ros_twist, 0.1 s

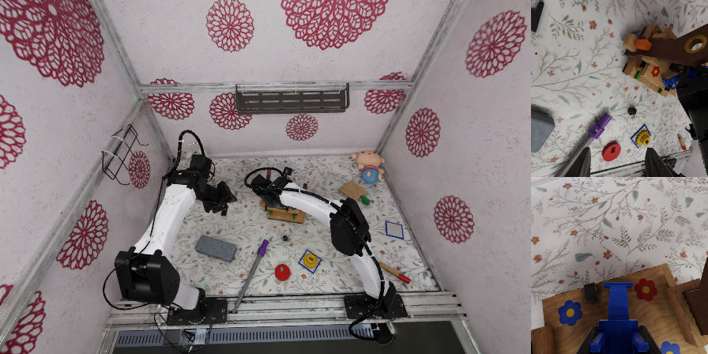R 409 -25 129, 62 -34 -71, -47 -88 0, 27. L 310 189 223, 26 -46 -85, 29 -80 52, 41. Camera -133 65 891, 64 -1 -77, -3 -100 -1

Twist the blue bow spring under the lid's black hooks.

right_twist: {linear: {x: 0.004, y: -0.003, z: -0.004}, angular: {x: 0.00, y: 0.00, z: 0.00}}
right_gripper: {position: 0.000}
left_twist: {linear: {x: 0.000, y: 0.000, z: 0.000}, angular: {x: 0.00, y: 0.00, z: 0.00}}
left_gripper: {position: 0.040}
